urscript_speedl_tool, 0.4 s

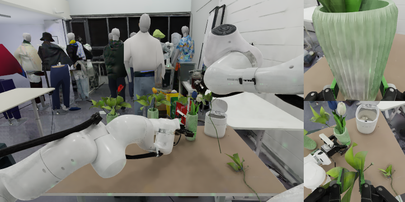R 254 239 737, 13 80 59, 94 10 -34, 31. L 252 554 971, 84 35 42, 44 0 -90, 72. Camera 606, 0 33 94, 100 1 0

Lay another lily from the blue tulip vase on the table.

speedl(in_tool([-0.085, 0.074, 0.056, -0.12, -0.49, -0.03]), a=5) # right
rq_move(255) # right
speedl(in_tool([0.000, 0.000, 0.000, 0.00, 0.00, 0.00]), a=5) # left
rq_move(155) # left
